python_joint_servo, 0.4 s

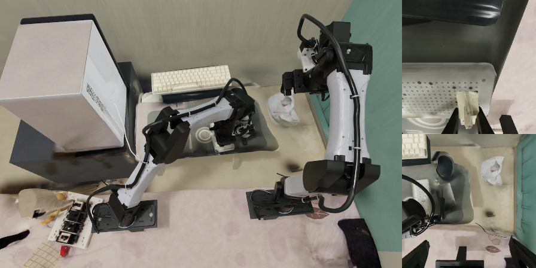R joints -12 76 98 -85 -6 -10, 269 -314 308, 46 1 -89, 0 -100 -1, 92. L joints -56 137 117 -75 -2 28, 255 -89 30, 0 9 -100, -99 -11 -1, 19. Camera -199 11 869, 51 -2 -86, -8 -100 -2
right.servo_j([-0.217, 1.335, 1.714, -1.487, -0.098, -0.180])
right.gripper.move(0.092)
left.servo_j([-0.976, 2.387, 2.034, -1.301, -0.033, 0.482])
left.gripper.move(0.019)

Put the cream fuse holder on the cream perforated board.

left.servo_j([-0.989, 2.390, 2.048, -1.308, -0.011, 0.459])
left.gripper.move(0.007)
